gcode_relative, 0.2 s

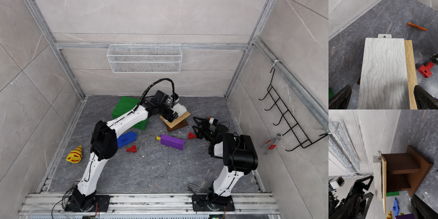R 403 -254 119, 81 57 -14, -11 -8 -99, 74. L 461 -111 153, 46 -53 -72, -76 -65 0, 91. Camera -138 -54 877, 65 -1 -76, -1 -100 1

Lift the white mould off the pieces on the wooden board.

T1 G91 G1 X-9.4 Y11.6 Z19.5 A0.9 B-1.1 C2.8 S92.0
T2 G91 G1 X-0.1 Y-3.2 Z-15.2 A-0.2 B-0.1 C-0.1 S91.6
